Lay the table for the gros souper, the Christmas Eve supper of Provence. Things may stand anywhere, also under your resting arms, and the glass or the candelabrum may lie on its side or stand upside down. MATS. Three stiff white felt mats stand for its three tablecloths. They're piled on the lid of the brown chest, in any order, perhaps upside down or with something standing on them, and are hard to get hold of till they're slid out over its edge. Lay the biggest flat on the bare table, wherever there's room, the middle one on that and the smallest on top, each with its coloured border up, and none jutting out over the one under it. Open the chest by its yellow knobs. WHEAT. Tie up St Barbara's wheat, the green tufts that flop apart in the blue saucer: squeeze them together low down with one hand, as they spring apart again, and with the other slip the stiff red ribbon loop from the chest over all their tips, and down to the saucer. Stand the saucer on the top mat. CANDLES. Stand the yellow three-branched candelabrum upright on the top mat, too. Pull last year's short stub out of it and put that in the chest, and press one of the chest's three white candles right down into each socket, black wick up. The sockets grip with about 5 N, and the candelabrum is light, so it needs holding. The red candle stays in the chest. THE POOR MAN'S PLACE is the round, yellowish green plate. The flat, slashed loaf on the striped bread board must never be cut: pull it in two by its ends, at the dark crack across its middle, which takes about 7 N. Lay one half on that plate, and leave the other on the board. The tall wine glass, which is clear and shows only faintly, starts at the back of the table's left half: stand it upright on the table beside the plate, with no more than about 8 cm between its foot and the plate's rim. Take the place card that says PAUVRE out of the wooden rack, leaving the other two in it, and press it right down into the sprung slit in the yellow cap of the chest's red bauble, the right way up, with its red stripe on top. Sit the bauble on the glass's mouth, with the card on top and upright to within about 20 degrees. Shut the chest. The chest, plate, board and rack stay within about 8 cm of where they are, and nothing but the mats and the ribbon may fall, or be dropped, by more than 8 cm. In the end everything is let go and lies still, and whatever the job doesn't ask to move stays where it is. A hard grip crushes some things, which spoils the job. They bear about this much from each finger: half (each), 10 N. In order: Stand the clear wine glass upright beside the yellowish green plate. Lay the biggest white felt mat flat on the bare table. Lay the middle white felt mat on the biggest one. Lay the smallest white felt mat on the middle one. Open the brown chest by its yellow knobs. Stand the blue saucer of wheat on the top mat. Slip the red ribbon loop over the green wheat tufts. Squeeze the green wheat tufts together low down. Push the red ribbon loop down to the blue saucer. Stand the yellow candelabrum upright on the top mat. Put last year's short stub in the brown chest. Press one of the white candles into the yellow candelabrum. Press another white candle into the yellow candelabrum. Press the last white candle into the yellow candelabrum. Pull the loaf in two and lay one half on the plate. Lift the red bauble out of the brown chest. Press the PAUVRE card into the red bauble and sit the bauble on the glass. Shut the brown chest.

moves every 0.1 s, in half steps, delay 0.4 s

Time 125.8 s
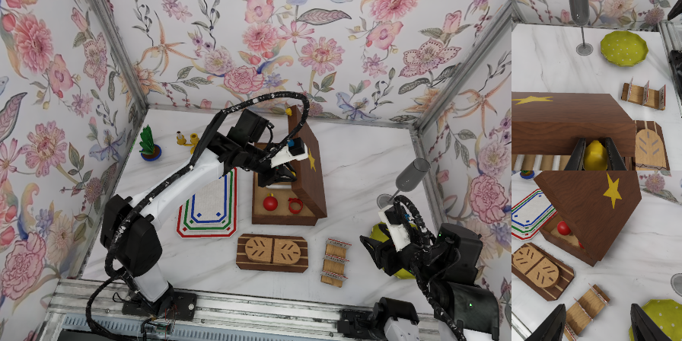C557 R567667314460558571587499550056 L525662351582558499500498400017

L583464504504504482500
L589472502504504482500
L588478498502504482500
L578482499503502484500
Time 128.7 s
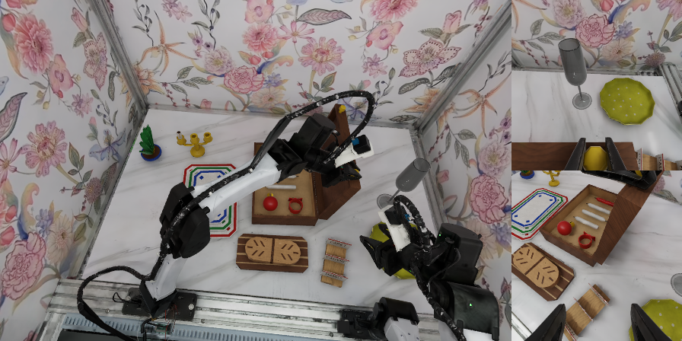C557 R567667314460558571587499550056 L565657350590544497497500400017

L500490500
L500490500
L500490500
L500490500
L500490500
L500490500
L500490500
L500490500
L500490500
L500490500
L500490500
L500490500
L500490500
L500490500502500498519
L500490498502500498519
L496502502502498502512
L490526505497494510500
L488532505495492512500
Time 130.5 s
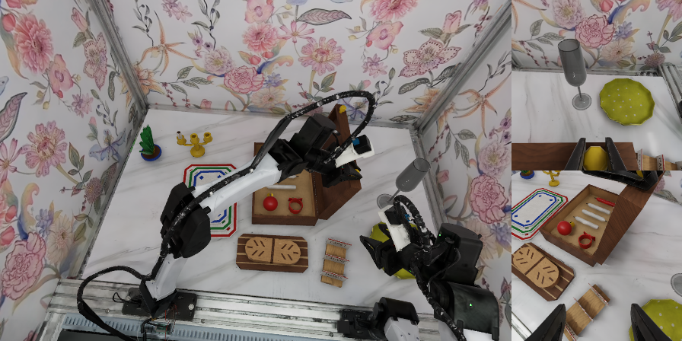C557 R567666314460558571587499550056 L565657350590543497497500400017

L488532505495492512500
L488530505495492511512
L488524503497494508512
L474504500499498506513
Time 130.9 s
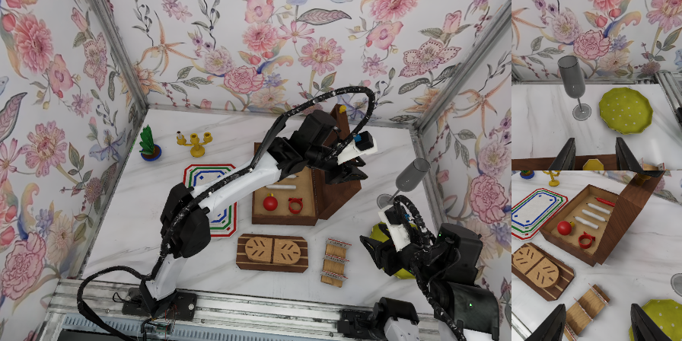C557 R567666314460558571587499550056 L566652349593537495493503400035

L462482497500500502507
L437466494
L417458496506502499500
L424460499506502497500
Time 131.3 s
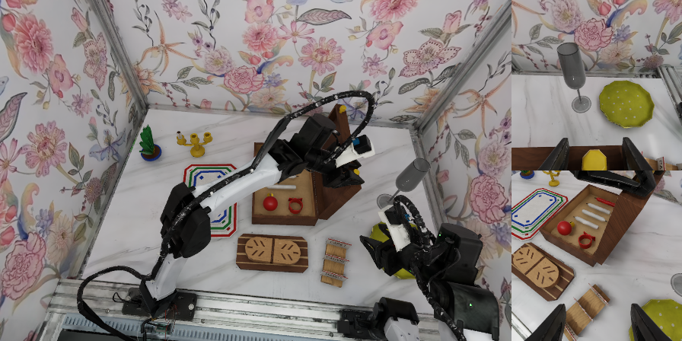C557 R567666314460558571587499550056 L565657350591542496496500400048

L423468491508502497500
L422484481508504499500
L418498477506504501500
L416496482508502501500
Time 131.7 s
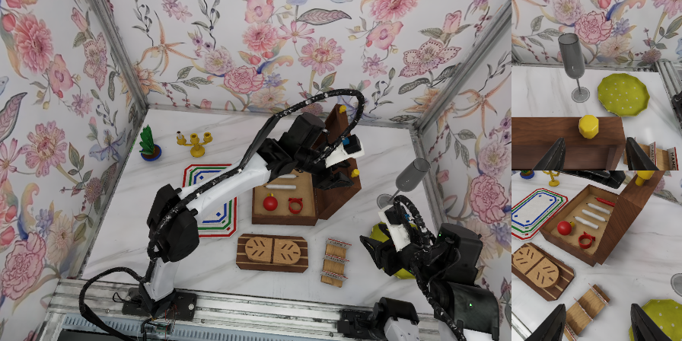C557 R567666314460558571587499550056 L558656349589545497497499400053

L416498480510502501500
L415502476508502503500
L440502481506504501500
L438504486506502501500
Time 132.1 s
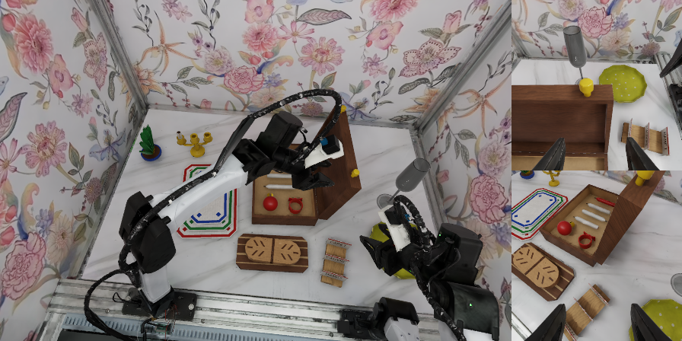C557 R567666314460558571587499550056 L545653347589546500499502400053

L432512486506502501500
L418518483506502503500
L439506488506504501500
L441506489508504499500
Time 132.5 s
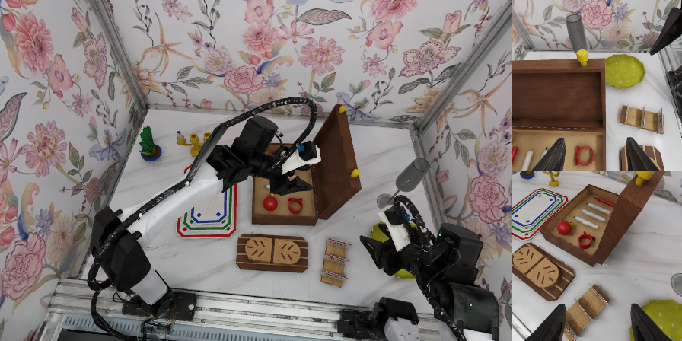C557 R567666314460558571587499550056 L531653344588548504501506400053

L435516494508504501500
L419526495508502503500
L418522505512500501500
L421522511512500499500
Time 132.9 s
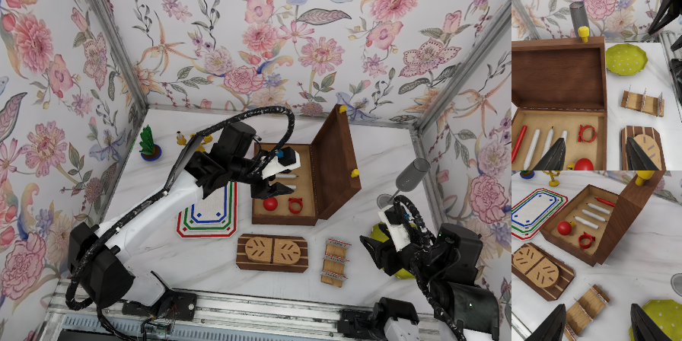C557 R567666314460558571587499550056 L519654342586550509504510401053

L425524517512500499500
L432528530514498499500
L437528538514496499500
L442528543516494497500
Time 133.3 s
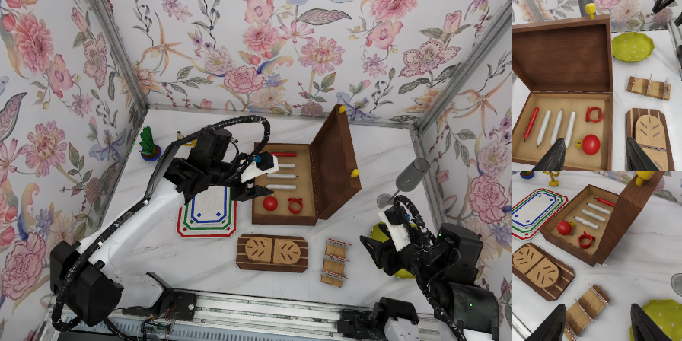C557 R567666314460558571587499550056 L507657343585551514507515401053

L463514534516498495500
L465510537517496492500
L464508545519492490500
L451516559519486490500
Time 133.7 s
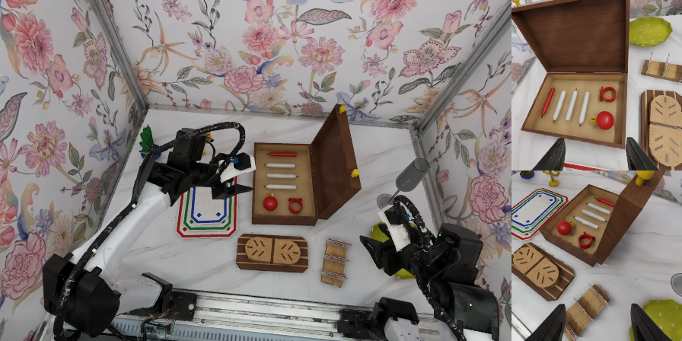C557 R567666314460558571587499550056 L493663350582552524515521403053

L466510547515492491500
L464510543517488488500
L456518542517484486500
L448528541513480487500
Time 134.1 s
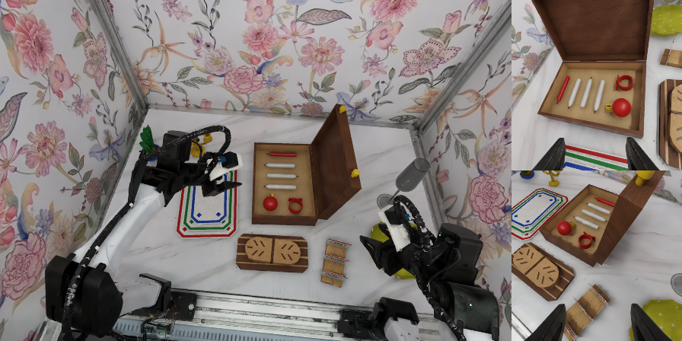C557 R567666314460558571587499550056 L484668356580550533523526406053

L438516530512476483500
L433506518516474480500
L442500507514476481500
L442498499512476481500
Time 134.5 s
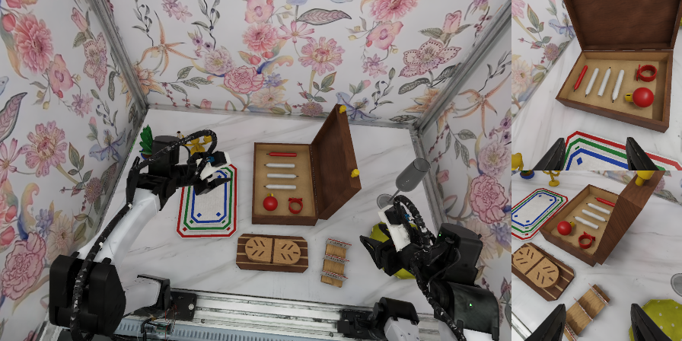C557 R567666314460558571587499550056 L476673362577546544533530411053

L437496496512476481500
L439498494510478481500
L435502494510478481500
L433502494510476481500
